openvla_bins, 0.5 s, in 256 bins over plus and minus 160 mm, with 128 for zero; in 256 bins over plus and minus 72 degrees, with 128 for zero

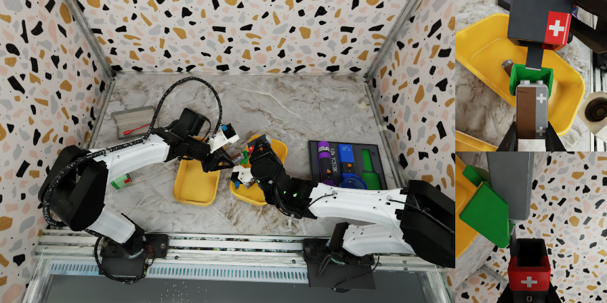R 102 -17 772, -9 -69 72, -55 -57 -62, 27. L 6 33 811, 79 32 53, 24 63 -74, 26. Camera 842, -2 -50 -87

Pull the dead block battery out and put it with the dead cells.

122 134 130 126 126 124 36 116 130 127 130 130 126 33
